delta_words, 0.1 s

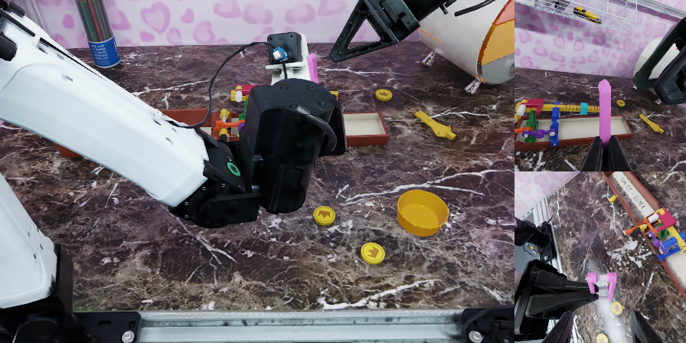R 104 285 489, -74 67 -4, 33 43 84, 47. L 64 336 460, 27 11 96, 94 -24 -23, 7. Camera 540, -2 72 70, 100 2 0

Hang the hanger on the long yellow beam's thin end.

R right 0 open 1 L right 2 up 2 away 1 tipright 1 close 7
